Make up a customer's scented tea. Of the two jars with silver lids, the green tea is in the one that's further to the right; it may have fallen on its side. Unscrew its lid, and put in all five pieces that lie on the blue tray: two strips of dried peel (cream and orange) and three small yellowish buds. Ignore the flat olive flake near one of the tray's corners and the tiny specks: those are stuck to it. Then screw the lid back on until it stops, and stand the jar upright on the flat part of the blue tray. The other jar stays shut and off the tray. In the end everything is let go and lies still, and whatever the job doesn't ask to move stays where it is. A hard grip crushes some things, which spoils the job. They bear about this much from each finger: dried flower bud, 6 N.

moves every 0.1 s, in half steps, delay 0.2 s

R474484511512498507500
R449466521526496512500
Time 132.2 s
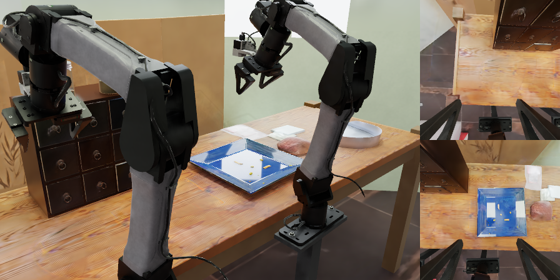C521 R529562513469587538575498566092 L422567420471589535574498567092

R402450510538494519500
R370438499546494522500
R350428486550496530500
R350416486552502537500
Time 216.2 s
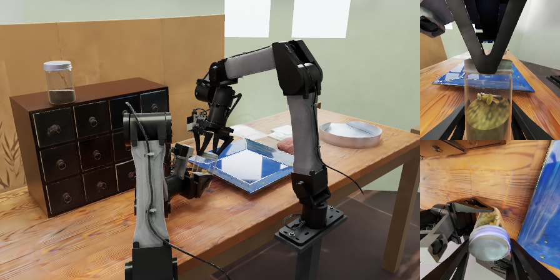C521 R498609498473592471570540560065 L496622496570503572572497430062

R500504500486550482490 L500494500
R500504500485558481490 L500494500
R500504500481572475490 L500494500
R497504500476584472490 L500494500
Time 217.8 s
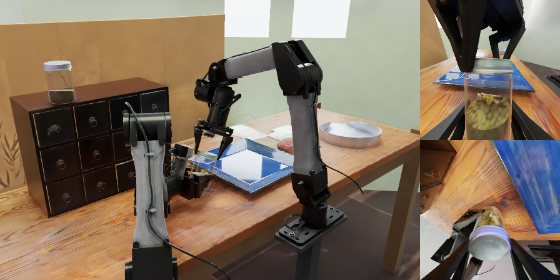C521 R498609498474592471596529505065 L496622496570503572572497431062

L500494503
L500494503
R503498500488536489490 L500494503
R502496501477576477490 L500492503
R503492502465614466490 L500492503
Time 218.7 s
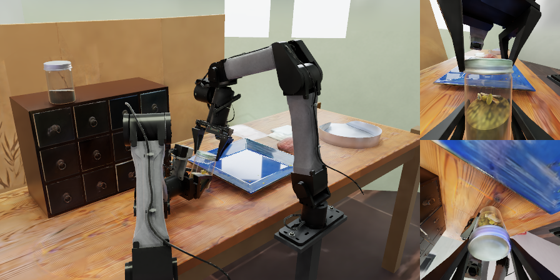C521 R498609498474592471586508450065 L496622496570502572572498430062

R501488508482562484490 L502494501
R501488508489538492490 L500496503
R501488508492528494490 L500496503
R500488510494526495490 L498496503
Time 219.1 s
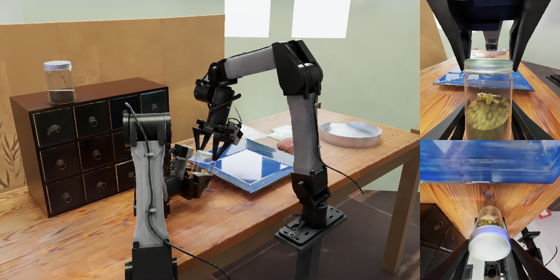C521 R498609498475592470568495427065 L496622495571502571571497430062

R499488512495526496490 L496496505
R499488512495524496490 L496496505
R499488512495524496490 L496496505
R499488512495524496490 L496496505
R499488512495524496490 L496496505
R499488512495524496490 L496496505
R499488512495524496490 L496496505
R499488512495524496490 L498496503
R499488512497516498490 L496496505
R499488512499508502490 L498496503
R499488512499510502490 L498496503500496500530
R499488512499510502490 L498498503501496498530
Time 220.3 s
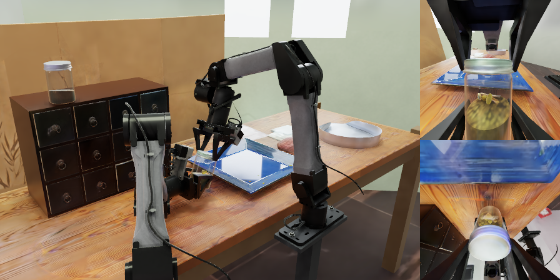C521 R498609498475592470568495427065 L496622495571502571571497429062

R500488510498510499490 L500500500498500499525
R502488507497506500490 L505536484482506497500
R504488505 L506562479472508497500
R504488505 L506564479472508497500
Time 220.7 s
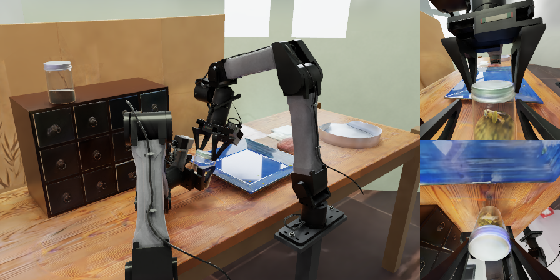C521 R497609498474592471566495425065 L495613499567494574574507434090

R504488505 L506562479472508497500
R502488504 L505554484475508496500
R510484510 L507544488480508497500
R518482516 L505532494487506497500
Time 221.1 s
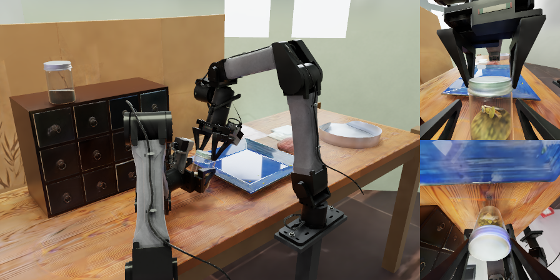C521 R497609498474592471566495425065 L496617497568498573573503432090

R539478535498502499490 L501526496491502498500
R555474547 L500518497
R572472565507496490490 L498506499
R584474571515492481490
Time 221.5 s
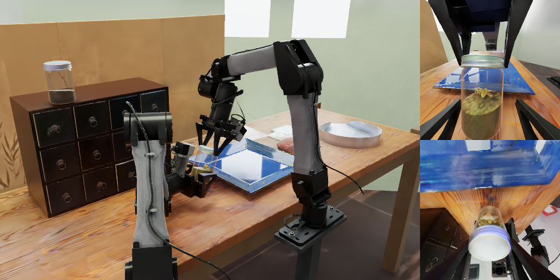C521 R501605505472592473561495421065 L497621496570502572572498430090

R597482581531488463490
R606490591542488449490 L499496502
R613500596541490446490
R615504603540492448490
